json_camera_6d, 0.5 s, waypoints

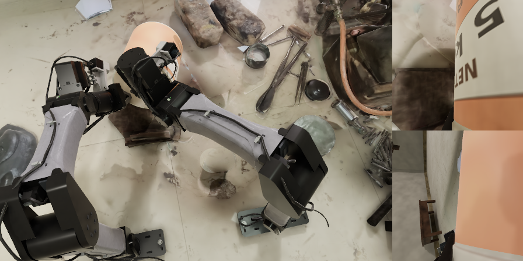R -178 -175 638, -52 -57 63, 34 54 77, 6. L -206 -100 739, 39 -24 89, 86 -25 -45, 6. Camera 787, 0 -33 -94
{"right": {"position": [-0.178, -0.175, 0.638], "rotation": [0.784, -0.614, 0.090, 0.337, 0.543, 0.769], "gripper": 0.006}, "left": {"position": [-0.206, -0.100, 0.739], "rotation": [-0.332, -0.937, -0.112, 0.859, -0.252, -0.445], "gripper": 0.006}}

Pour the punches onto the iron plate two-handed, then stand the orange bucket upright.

{"right": {"position": [-0.193, -0.170, 0.636], "rotation": [0.816, -0.553, -0.171, 0.336, 0.212, 0.918], "gripper": 0.000}, "left": {"position": [-0.218, -0.145, 0.766], "rotation": [-0.313, -0.849, -0.425, 0.830, -0.027, -0.558], "gripper": 0.000}}
